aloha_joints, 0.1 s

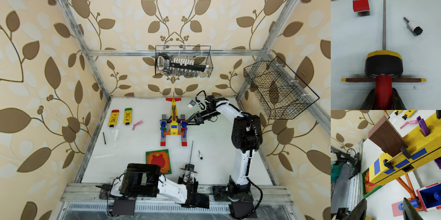R joints 10 118 94 -65 -65 -44, 358 -87 172, -17 89 -42, 74 -17 -65, 46. L joints -96 119 65 -29 -51 -80, 92 -79 24, 76 -18 -63, -23 -97 1, 20. Camera -124 31 871, 64 3 -77, 2 -100 -2
[-1.670, 2.078, 1.142, -0.500, -0.885, -1.399, 0.21, 0.174, 2.059, 1.636, -1.139, -1.127, -0.763, 0.48]

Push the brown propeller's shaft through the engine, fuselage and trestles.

[-1.706, 1.995, 1.172, -0.697, -0.884, -1.512, 0.00, 0.174, 2.059, 1.636, -1.139, -1.127, -0.763, 0.49]
